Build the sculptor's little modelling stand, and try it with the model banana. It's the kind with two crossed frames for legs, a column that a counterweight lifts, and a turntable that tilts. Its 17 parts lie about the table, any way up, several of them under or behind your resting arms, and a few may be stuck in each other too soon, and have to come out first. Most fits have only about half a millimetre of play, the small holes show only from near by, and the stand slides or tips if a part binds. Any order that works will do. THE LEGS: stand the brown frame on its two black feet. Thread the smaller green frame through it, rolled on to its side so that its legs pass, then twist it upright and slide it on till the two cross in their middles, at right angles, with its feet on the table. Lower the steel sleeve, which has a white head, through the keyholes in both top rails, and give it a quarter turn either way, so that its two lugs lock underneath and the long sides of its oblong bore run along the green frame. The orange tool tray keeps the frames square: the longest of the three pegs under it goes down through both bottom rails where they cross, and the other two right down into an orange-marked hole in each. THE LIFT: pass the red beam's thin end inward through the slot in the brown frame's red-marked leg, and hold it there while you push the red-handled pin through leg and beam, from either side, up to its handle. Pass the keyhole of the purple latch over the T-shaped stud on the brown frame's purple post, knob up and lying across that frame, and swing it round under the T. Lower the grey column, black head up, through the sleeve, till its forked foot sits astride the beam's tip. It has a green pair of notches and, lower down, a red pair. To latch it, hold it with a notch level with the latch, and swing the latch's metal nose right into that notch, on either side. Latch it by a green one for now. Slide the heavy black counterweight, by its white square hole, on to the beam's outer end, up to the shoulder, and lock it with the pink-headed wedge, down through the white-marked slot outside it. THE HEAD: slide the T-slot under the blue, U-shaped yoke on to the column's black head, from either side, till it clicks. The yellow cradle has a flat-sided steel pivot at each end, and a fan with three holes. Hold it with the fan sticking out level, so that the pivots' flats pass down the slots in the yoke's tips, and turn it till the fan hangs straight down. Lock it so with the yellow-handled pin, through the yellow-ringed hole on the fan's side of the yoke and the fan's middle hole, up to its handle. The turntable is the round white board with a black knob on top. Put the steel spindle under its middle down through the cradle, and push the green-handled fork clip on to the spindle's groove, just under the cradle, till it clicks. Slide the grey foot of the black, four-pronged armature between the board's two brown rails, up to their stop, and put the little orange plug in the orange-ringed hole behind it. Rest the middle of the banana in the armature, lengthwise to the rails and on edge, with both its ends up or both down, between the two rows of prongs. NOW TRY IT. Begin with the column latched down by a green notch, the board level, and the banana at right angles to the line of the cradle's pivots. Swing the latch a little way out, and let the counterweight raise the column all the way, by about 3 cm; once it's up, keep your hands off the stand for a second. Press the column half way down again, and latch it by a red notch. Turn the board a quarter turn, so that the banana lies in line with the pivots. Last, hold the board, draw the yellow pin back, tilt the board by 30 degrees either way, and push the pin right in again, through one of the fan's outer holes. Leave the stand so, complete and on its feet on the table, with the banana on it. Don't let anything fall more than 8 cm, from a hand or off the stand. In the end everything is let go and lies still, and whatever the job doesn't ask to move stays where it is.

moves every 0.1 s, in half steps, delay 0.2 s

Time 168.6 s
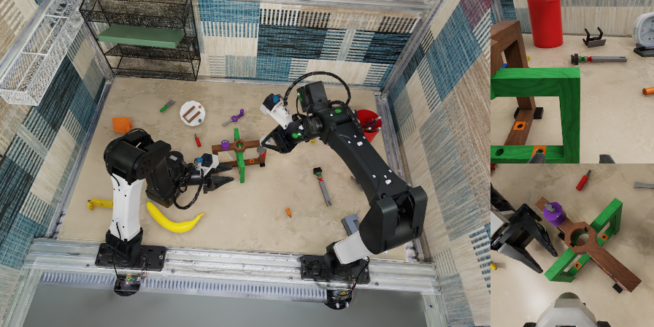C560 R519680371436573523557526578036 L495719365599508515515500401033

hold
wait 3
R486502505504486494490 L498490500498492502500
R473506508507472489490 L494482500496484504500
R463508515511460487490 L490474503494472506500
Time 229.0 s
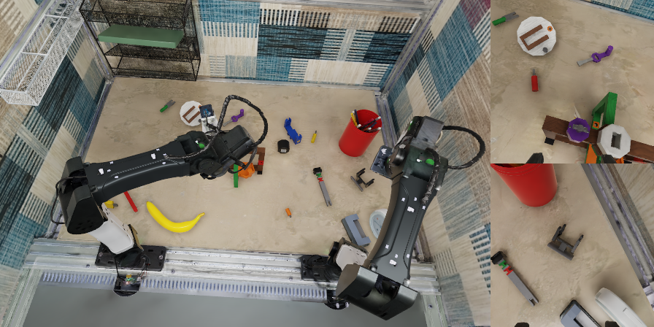C560 R599673348525585547588500453045 L483679371493561579597487519035

L451516516485498507500
L451526510481500510500
L446536508479502512500
L429540514475498512500
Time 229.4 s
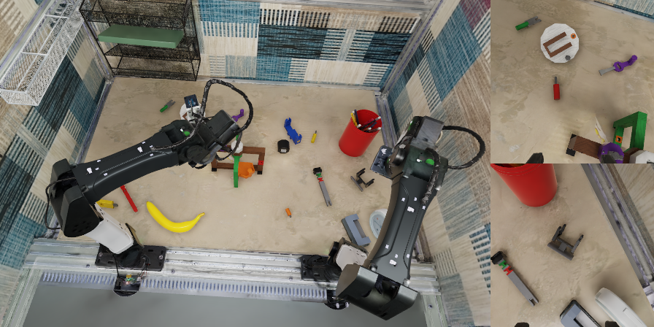C560 R599673348525585547588500453045 L473678376487564575596490525035

L446536506479500510500
L450536504479502508500
L448544502477502508500
L430548506473498508500
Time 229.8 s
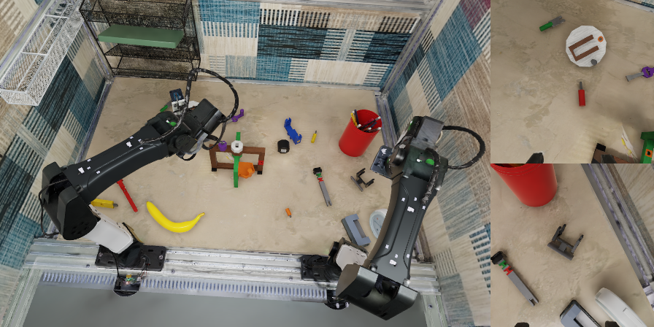C560 R599673348525585547588500453045 L462679379481568570595495531035

L450542502476500506500
L454544498476502504500
L449548494474504504500
L431554495470500504500
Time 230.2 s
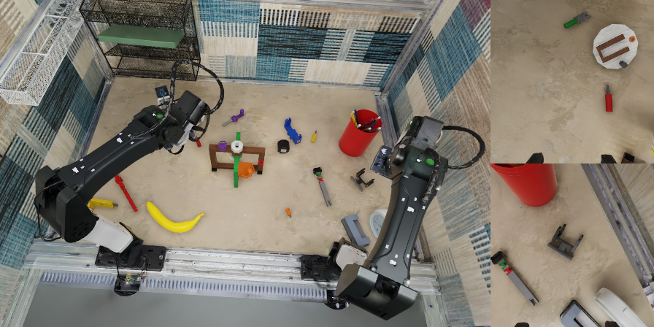C560 R599673348525585547588500453045 L451681382475573564593501536035

L452544496476502502500
L457548489476504500500
L453552486474504498500
L437558487470500496500
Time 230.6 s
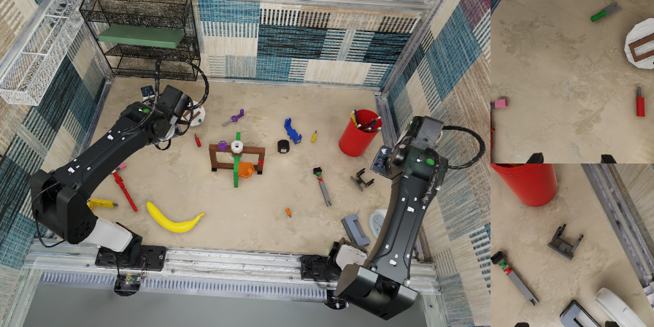C560 R599673348525585547588500453045 L439685382470577556591506540035

L457546489476500496500
L463550485475504494500
L460558479473504492500
L442566475469500490500
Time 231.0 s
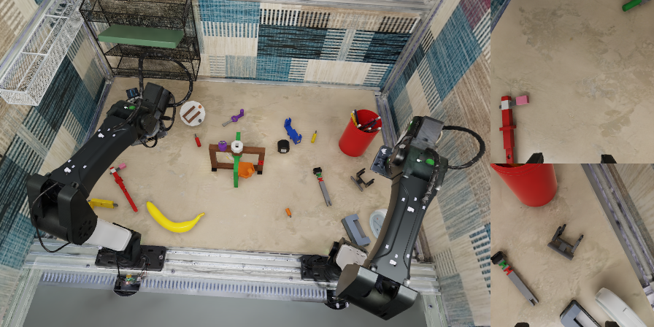C560 R599673348525585547588500453045 L428689382468582548589510544035

L460552481475502492500
L468552478477504488500
L468560472475504486500
L451570466470498482500
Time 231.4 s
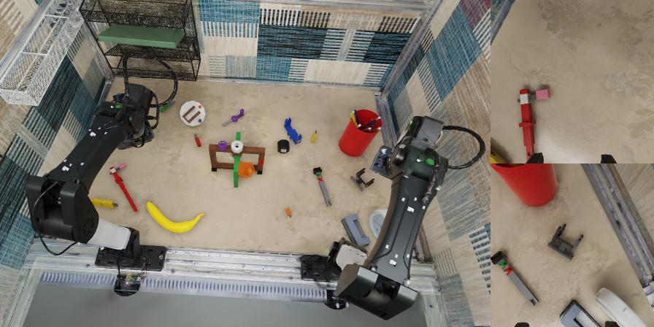C560 R599673348525585547588500453045 L418694379467587538588513546035

L468556474477500486500
L478558472476502480500
L477570464472502476500
L466580455468498472500
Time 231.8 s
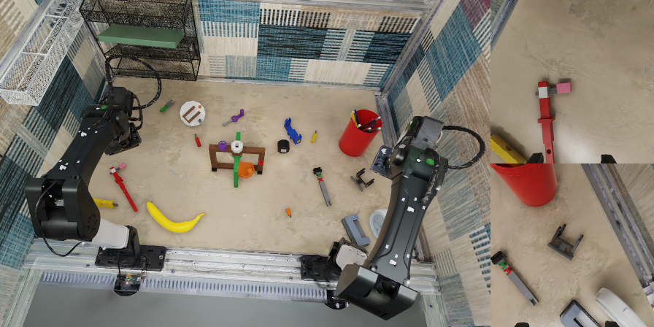C560 R599673348525585547588500453045 L409699375469591528586514549035

L470584450466496471500
L488580455469498468500
L501574458471500468500
L507562463478500472500
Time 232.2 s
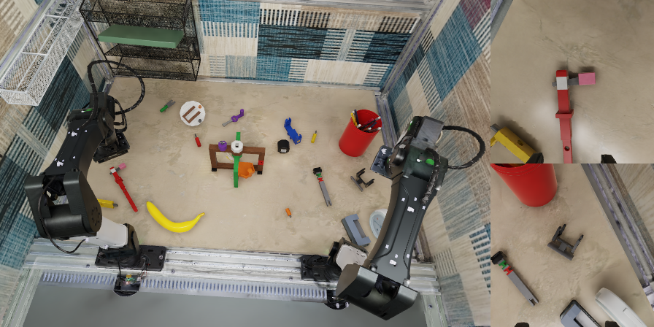C560 R599673348525585547588500453045 L400706369476596517584512553035

L513556467480500474500
L516552469480500474500
L518550472480500476500
L518548472482498475500
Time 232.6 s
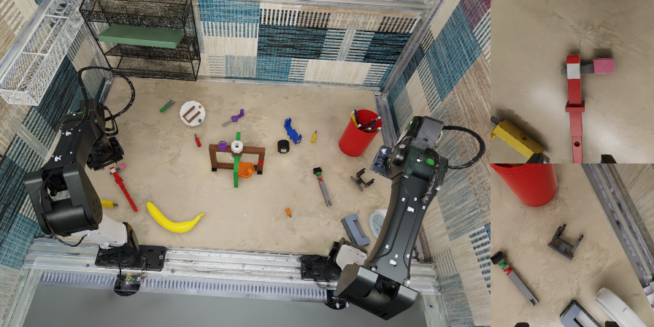C560 R599673348525585547588500453045 L398711365484598509583508555035

L520544474484498477500
L520542472484498477500
L520542472482498477500
L520540474484498479500
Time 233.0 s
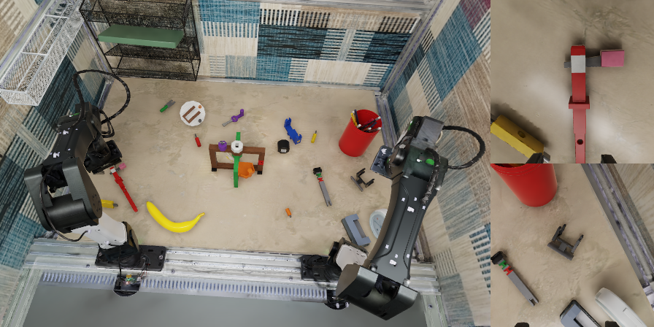C560 R599673348525585547588500453045 L397714363489599505582506557035

L520536478486500481500
L523532482489502485500
L523530484489502485500
L521530484489502487500
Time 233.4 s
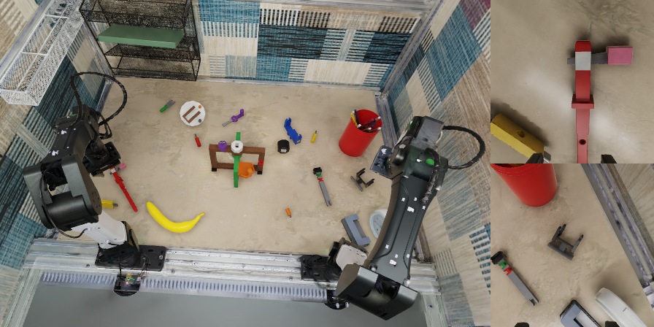C560 R599673348525585547588500453045 L396716362492600503581505558035

L521528484489502487500
L521528484489502487500
L519524486491500489500
L513514493495500492500
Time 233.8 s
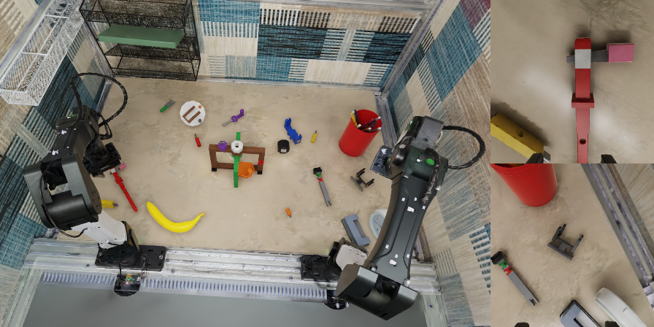C560 R599673348525585547588500453045 L397717361494600501582504558035

L508504497
hold
hold
hold
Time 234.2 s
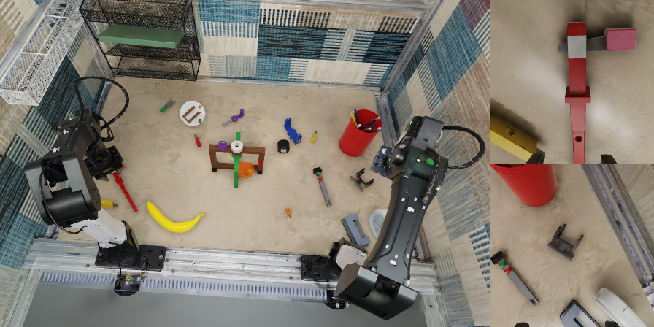C560 R599673348525585547588500453045 L399719360498600498582502558035

hold
L506526498504500502500
L508546495508498503500
L508544499510498503500
L501532514517496507500
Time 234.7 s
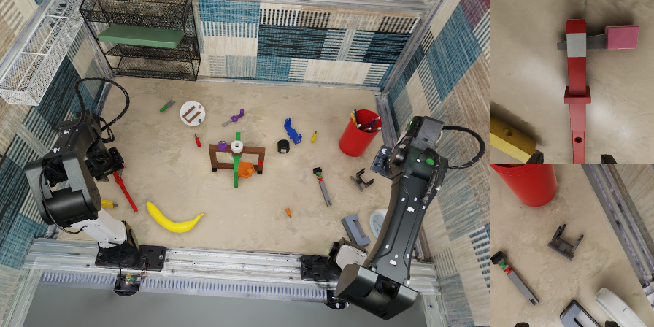C560 R599673348525585547588500453045 L400722358499600497582503557035

L496522528521496508500
L496520526521496508500
L496516522519496507500
L494508523517496507500
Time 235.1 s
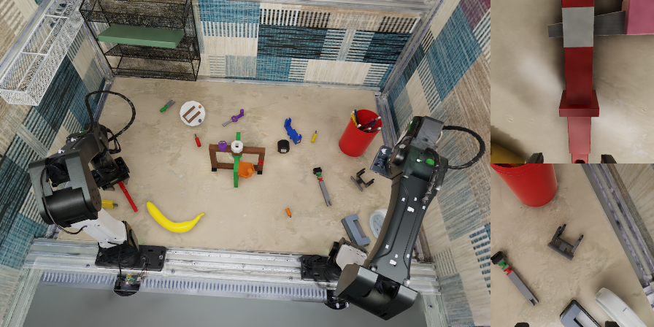C560 R599673348525585547588500453045 L402730356499600498582502558035

L494504525514496505500
L494504523512496505500
L494506521512498505500
L495512516508498503500
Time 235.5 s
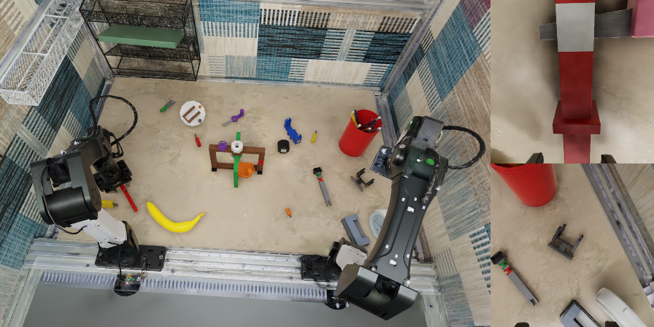C560 R599673348525585547588500453045 L402733356498600500581502558035

L495510514508498503500
L495506514506498504500
L495504512506498502500
L497500512
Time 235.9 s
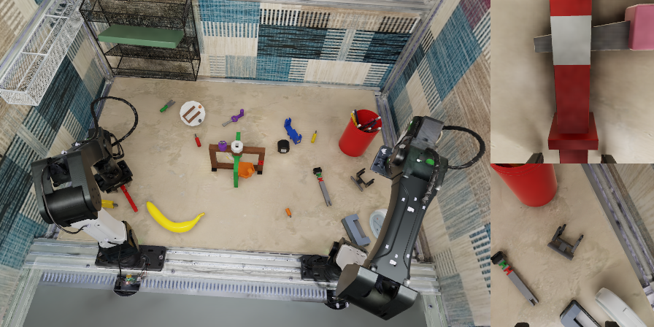C560 R599673348525585547588500453045 L402735357497600502581501558035

L497500510
L497500510
L497500508
L497500508
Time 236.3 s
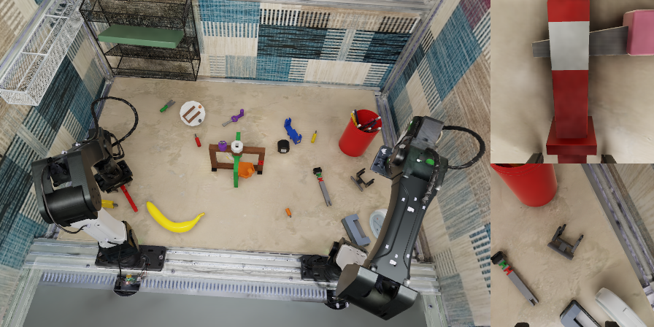C560 R599673348525585547588500453045 L402735357497600503581501558035

L498500506
hold
hold
hold
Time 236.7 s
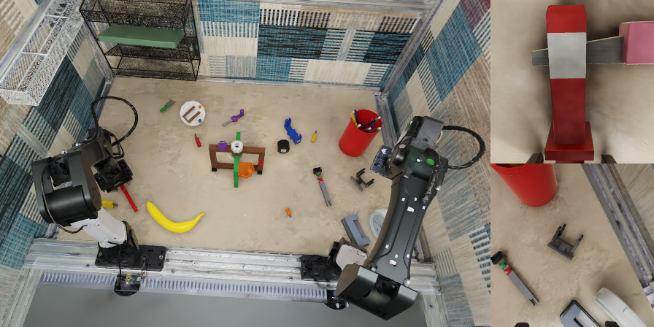C560 R599673348525585547588500453045 L401735358496600505581500559035

L500500500500500500464
L500500500500500500464
L500500500500500500486
L500500500500500500488
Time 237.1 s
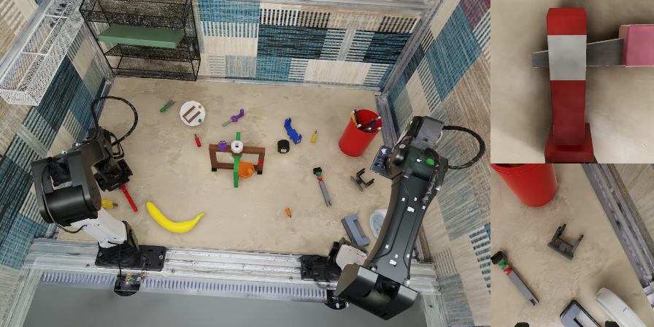C560 R599673348525585547588500453045 L401735358496600505581500559014

L500500500500500500488
L500500500500500500488
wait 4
R468504505496492506500 L500482500
R439508509495486512500 L500466498
R421510510493482515500 L500454500
R414512509491482517500 L504434498506504500490
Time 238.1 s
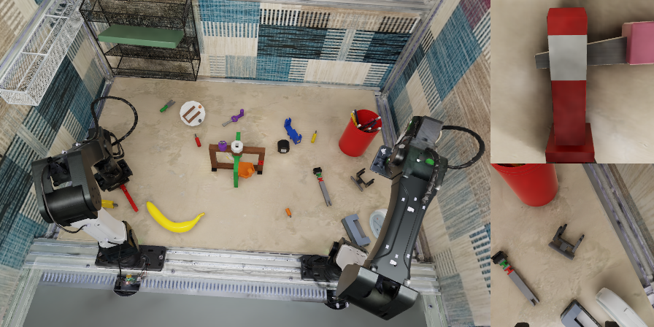C560 R597673349523585547589501455045 L401735358497600504581500559013

R414510507491484519500 L509418491512508499490
R418508507491486519500 L515416485512510497490
R416508507490486521500 L529420482516516495490
R414508507490486521500 L539426483517520491490
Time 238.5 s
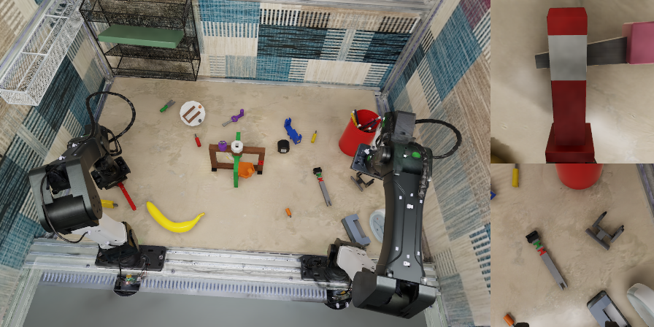C560 R583675351510588546594507467045 L402728357497600506581499559013

R408508507490484523500 L547426484519524488490
R434506503493490517500 L537446489513520491490
R434504503493490517481 L540456497513522491490
R426504506493486519481 L545458506515524491490
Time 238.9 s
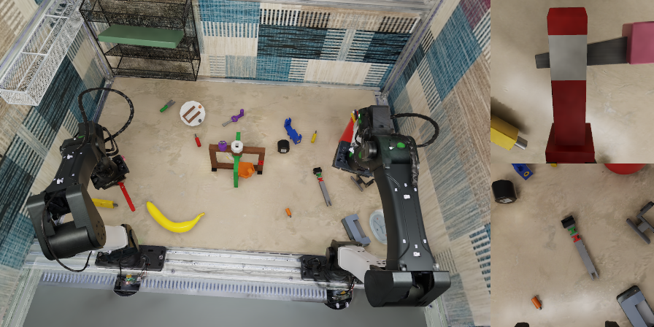C560 R569677353497591542596514477045 L407718354501599514585491553013

R408506509492482521490 L551452512521526488490
R429502510493486519500 L539454513521520490490
R427500512495486518500 L539458517523520490490
R421498514496484520500 L546460520523522490490
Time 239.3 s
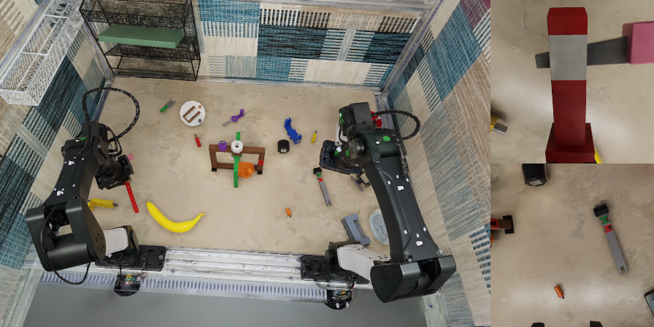C560 R558679354487592536597520484027 L413714353508598518589485543013

R403500516494480523500 L554460524525526488490
R423500514495484518500 L544466521523522490490
R423498512496486520500 L544468523523520488490
R419496513496484520500 L550470524525522488490
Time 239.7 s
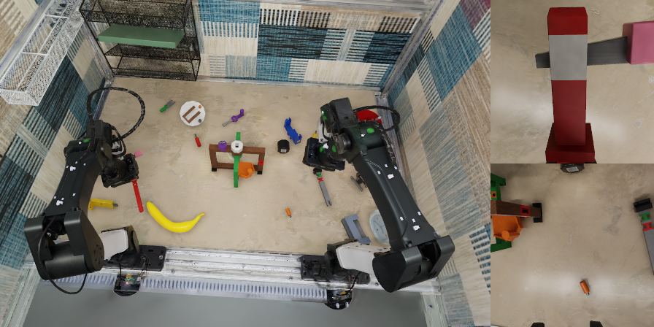C560 R547680355477592531596527492027 L420711354515596524591477533013

R403498514494478523500 L558470523527526486490
R421498512495482518500 L548474520523522488490
R421498512496482520500 L547478516523520488490
R415496511496482522500 L553480516523522488490
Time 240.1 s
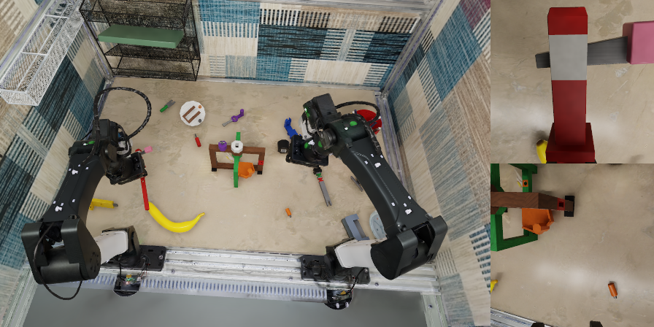C560 R535682357467591525594534500027 L427708356523593529593470522013

R401496514494478525500 L563480513525526486490
R419498511496482520500 L549480514523520486490
R419496511494482521500 L549480514523520484490
R414494509494480523500 L555480510523520484490
